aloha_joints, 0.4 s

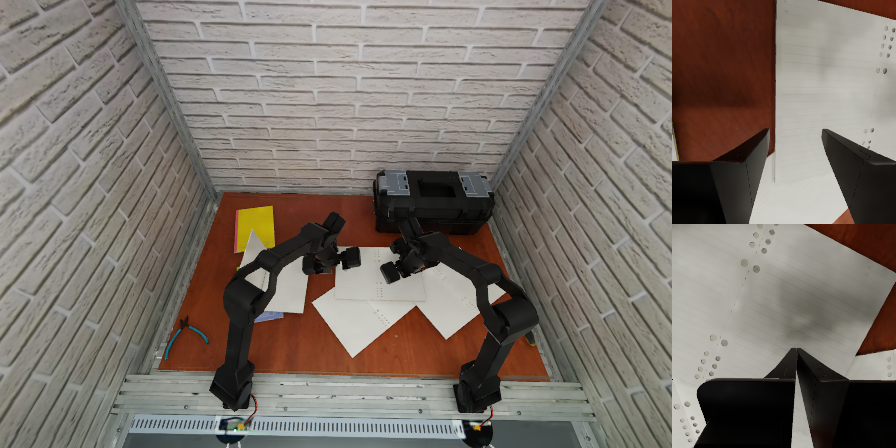R joints 20 105 70 -41 0 -4, 360 -176 48, 23 8 -97, 40 -92 2, 0. L joints -31 118 87 -45 13 -34, 359 44 49, 10 -31 -94, 2 -95 32, 48. Camera -122 52 890, 63 0 -78, 1 -100 1
[-0.542, 2.052, 1.524, -0.791, 0.224, -0.600, 0.56, 0.349, 1.830, 1.226, -0.716, 0.004, -0.072, 0.00]

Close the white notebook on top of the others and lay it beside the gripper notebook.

[-0.545, 2.060, 1.520, -0.777, 0.221, -0.606, 0.55, 0.349, 1.830, 1.226, -0.716, 0.004, -0.072, 0.00]
